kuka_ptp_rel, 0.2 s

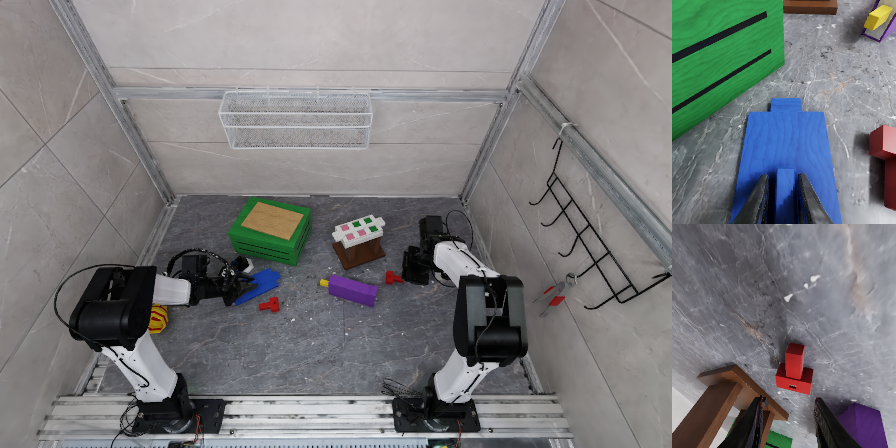R joints -1 96 62 -38 -12 99, 363 -278 68, 31 20 -93, -95 17 -28, 34. L joints 2 103 36 12 46 48, 352 193 21, 43 -72 -55, -87 -49 -4, 20. Camera -138 -54 877, 65 -1 -76, -1 -100 1

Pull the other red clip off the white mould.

R: GRIP(33.8)
L: PTP_REL {A1 0.09, A2 -0.07, A3 0.30, A4 -0.53, A5 -0.03, A6 0.24}
L: GRIP(35.0)
